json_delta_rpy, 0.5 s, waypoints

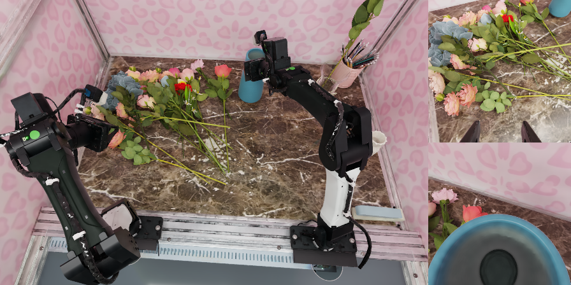R 547 -77 185, 76 27 -59, 35 -94 2, 79. L 210 333 278, 65 -25 -72, -34 -94 1, 41. Camera -122 28 871, 46 3 -89, 6 -100 0

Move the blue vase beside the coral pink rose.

{"right": {"position": {"x": -2.8, "y": 5.8, "z": -19.2}, "rotation": {"roll": 0.5, "pitch": 1.3, "yaw": 2.7}, "grip": 0.40}, "left": {"position": {"x": 0.0, "y": 0.0, "z": 0.1}, "grip": 0.44}}
